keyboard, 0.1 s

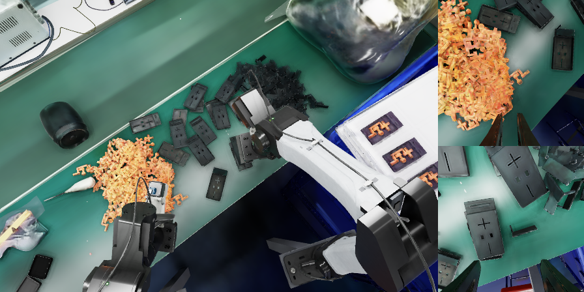R 100 714 199, -1 99 13, 98 -1 18, 67. L -135 680 26, 8 87 48, 99 -1 -15, 18. Camera 779, 0 96 28, 100 0 0

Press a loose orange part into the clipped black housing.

R> d6 r2 w2 e4 L> a22 s7 k2 j1
